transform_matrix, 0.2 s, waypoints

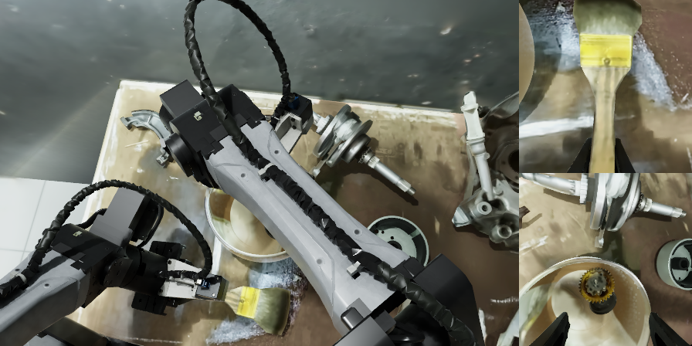R 301 7 132, 28 -37 -89, -39 -89 24, 74. L 134 108 22, 0 -56 -83, -100 0 0, 21. Camera 93 -5 700, 35 8 -93, 22 -97 0
right matrix: 0.877 -0.387 0.285 0.301 -0.274 -0.889 -0.366 0.007 0.395 0.243 -0.886 0.132; gripper: 0.074
left matrix: 0.002 -1.000 -0.002 0.134 -0.827 -0.001 -0.562 0.108 0.562 0.003 -0.827 0.022; gripper: 0.021

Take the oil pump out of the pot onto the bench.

right matrix: 0.862 -0.425 0.277 0.301 -0.309 -0.873 -0.378 0.007 0.403 0.240 -0.883 0.110; gripper: 0.073
left gripper: 0.000
